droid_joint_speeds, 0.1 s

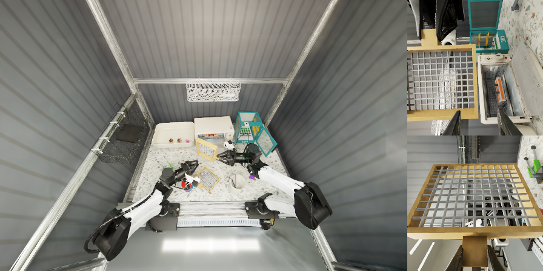R joints 25 69 33 36 -62 89, 219 -36 276, 5 100 0, 0 0 -100, 26. L joints -30 48 6 42 25 90, 218 96 203, 57 -82 0, 0 0 -100, 37. Camera -115 49 882, 63 0 -77, -1 -100 -1

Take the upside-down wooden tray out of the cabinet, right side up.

[0.01, -0.01, 0.01, -0.03, 0.01, 0.00, 1.00, -0.03, 0.00, -0.01, 0.00, -0.03, 0.00, 0.61]
